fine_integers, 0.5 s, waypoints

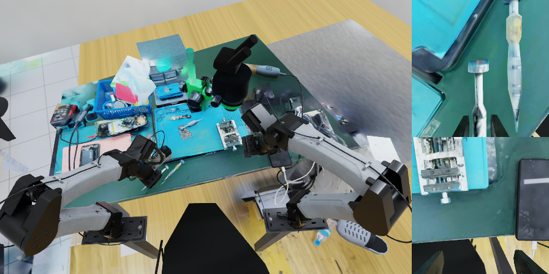R 215 -190 129, 36 3 -93, 9 -100 0, 70. L 181 177 16, 21 -23 -95, -72 -69 0, 22. Camera -180 -2 837, 54 -2 -84, -6 -100 -1
21537,-18993,12915,-30748,-1327,-5726,7004,18135,17681,1616,27409,-11727,4400,2241

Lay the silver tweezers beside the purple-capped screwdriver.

21535,-18992,12914,-30749,-1327,-5719,7043,18898,17021,4466,27004,-11439,5440,2380
